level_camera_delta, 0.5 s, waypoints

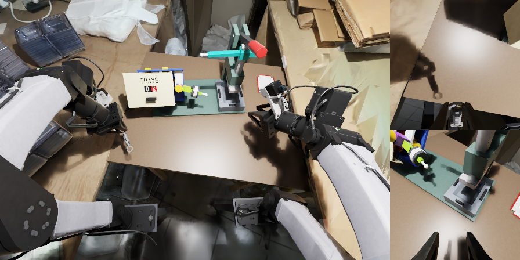R 201 457 270, -50 57 65, 79 0 61, 36. L -239 504 229, 21 98 5, 90 -22 37, 20. Camera 599, 1 91 41, 100 -1 0

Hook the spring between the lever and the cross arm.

R500500500500500500501 L551465531532542489480
